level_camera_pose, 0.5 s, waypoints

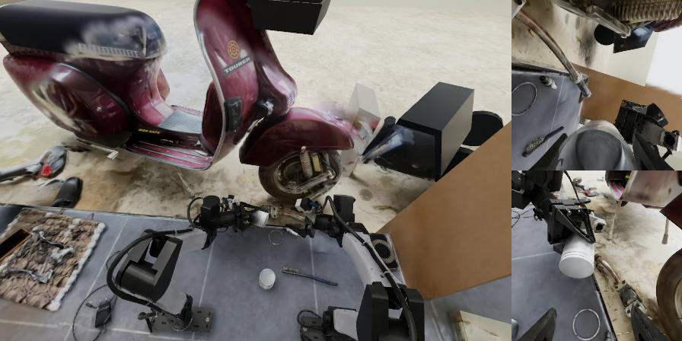R 133 680 398, -86 34 39, 38 -9 92, 65. L 3 723 432, 94 19 30, 13 -97 21, 57. Camera 1146, 0 74 68, 100 -1 0
R533670349414534539538491592065 L501681358594519530513403521057

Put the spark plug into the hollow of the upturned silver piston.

R543688357439564547542476588037 L493681348579549537559425471017
